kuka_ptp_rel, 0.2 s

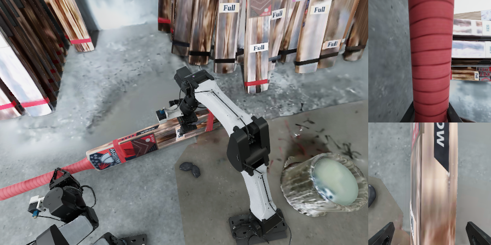R joints 21 132 123 -78 -25 -82, 405 -19 107, -11 41 -91, 97 24 -1, 95. L joints 32 83 6 59 -2 -82, 281 434 88, 79 53 -30, 33 3 94, 33. Camera 65 10 783, 45 -7 -89, -16 -99 0

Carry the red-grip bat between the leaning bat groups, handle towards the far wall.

R: PTP_REL {A1 0.30, A2 -0.13, A3 -1.54, A4 1.40, A5 0.01, A6 0.38}
R: GRIP(94.6)
L: PTP_REL {A1 0.00, A2 0.33, A3 -0.06, A4 0.39, A5 0.00, A6 0.00}
L: GRIP(0.0)
